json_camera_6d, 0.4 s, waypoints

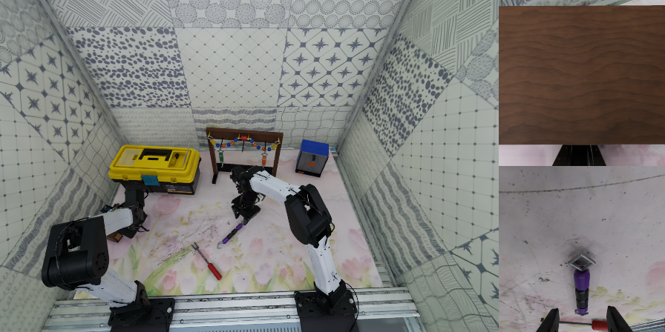R -31 218 879, -24 77 59, 74 54 -41, 39. L -496 251 883, -56 38 74, 31 -73 61, 13. Camera 876, 2 -64 -77
{"right": {"position": [-0.031, 0.218, 0.879], "rotation": [0.634, -0.335, 0.696, 0.736, 0.536, -0.413], "gripper": 0.039}, "left": {"position": [-0.496, 0.251, 0.883], "rotation": [-0.770, -0.568, -0.290, 0.308, -0.729, 0.611], "gripper": 0.013}}

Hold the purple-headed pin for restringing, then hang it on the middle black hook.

{"right": {"position": [-0.039, 0.237, 0.892], "rotation": [0.631, -0.337, 0.698, 0.742, 0.524, -0.418], "gripper": 0.039}, "left": {"position": [-0.476, 0.255, 0.880], "rotation": [-0.770, -0.570, -0.288, 0.308, -0.727, 0.614], "gripper": 0.005}}
